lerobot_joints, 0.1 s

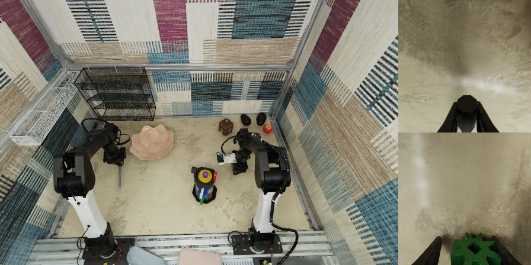R joints 2 113 76 -55 -13 -88, 347 -261 16, -5 22 -97, 100 -1 -5, 60. L joints 4 114 87 -60 -2 -7, 380 341 47, 2 3 -100, 21 -98 -3, 20. Camera -132 -73 893, 64 -1 -77, -3 -100 -1
{"right_j1.pos": 1.6, "right_j2.pos": 112.6, "right_j3.pos": 76.5, "right_j4.pos": -55.3, "right_j5.pos": -12.8, "right_j6.pos": -88.1, "right_grip.pos": 64, "left_j1.pos": 4.3, "left_j2.pos": 114.2, "left_j3.pos": 86.7, "left_j4.pos": -60.5, "left_j5.pos": -1.6, "left_j6.pos": -7.3, "left_grip.pos": 22}

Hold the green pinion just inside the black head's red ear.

{"right_j1.pos": 1.4, "right_j2.pos": 111.5, "right_j3.pos": 76.6, "right_j4.pos": -53.6, "right_j5.pos": -14.8, "right_j6.pos": -88.9, "right_grip.pos": 64, "left_j1.pos": 4.3, "left_j2.pos": 114.2, "left_j3.pos": 86.7, "left_j4.pos": -60.5, "left_j5.pos": -1.6, "left_j6.pos": -7.3, "left_grip.pos": 8}
